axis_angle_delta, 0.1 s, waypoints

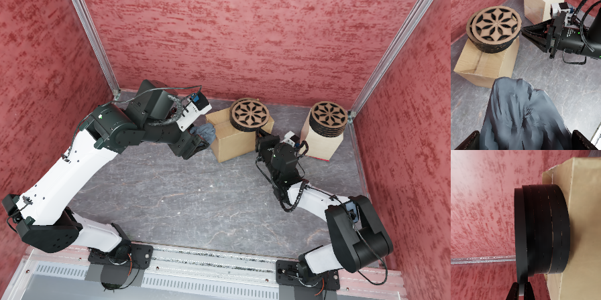R 400 -111 216, 93 37 -8, -8 -3 -100, 6. L 246 69 363, 47 -55 -69, -76 -65 0, 74. Camera -159 -31 904, 56 3 -83, 10 -99 3

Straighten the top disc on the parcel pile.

right position: 1.0 0.4 0.0; rotation: 0.45 -0.50 0.74 0.4; gripper: 0.5
left position: 0.0 0.0 0.0; rotation: 0.39 0.67 0.63 0.4; gripper: 3.2
